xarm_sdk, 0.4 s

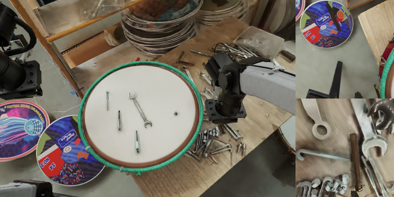R 312 -153 47, 2 1 -100, 21 -98 -1, 17. L 234 332 251, 22 9 -97, 33 -94 -1, 21. Camera -8 -26 655, 53 15 -84, 15 -98 -8
right.set_servo_cartesian([311.7, -153.0, 47.4, -179.6, -1.3, 12.0])
right.set_gripper_position(158)
left.set_servo_cartesian([233.7, 331.6, 251.3, -179.3, -13.7, 19.3])
left.set_gripper_position(189)

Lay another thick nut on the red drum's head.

right.set_servo_cartesian([310.9, -153.1, 25.8, -179.7, -0.9, 12.1])
right.set_gripper_position(151)
left.set_servo_cartesian([233.6, 331.7, 251.3, -179.2, -13.7, 19.2])
left.set_gripper_position(187)
